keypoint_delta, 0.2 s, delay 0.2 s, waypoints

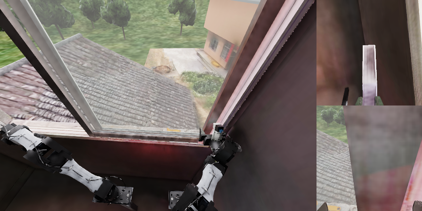R 296 598 395, -3 9 100, 100 0 3, 92. L -737 715 346, -29 93 22, 21 -16 96, 14. Camera 841, 0 71 70, 100 0 0

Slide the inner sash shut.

R487498506493502499502505501 L501500499495500490501496516
